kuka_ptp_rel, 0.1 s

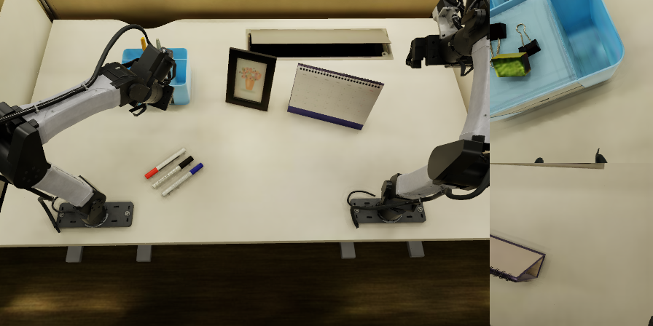R joints -12 78 99 -85 -5 -12, 277 -444 299, 46 -1 -89, 2 -100 2, 92. L joints -40 82 62 -42 -19 -12, 301 225 141, 55 -3 -83, -32 -93 -18, 30. Camera -303 12 972, 42 -2 -91, -2 -100 1

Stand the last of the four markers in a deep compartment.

L: PTP_REL {A1 -0.63, A2 1.66, A3 2.58, A4 -4.02, A5 1.40, A6 0.77}
L: GRIP(29.9)
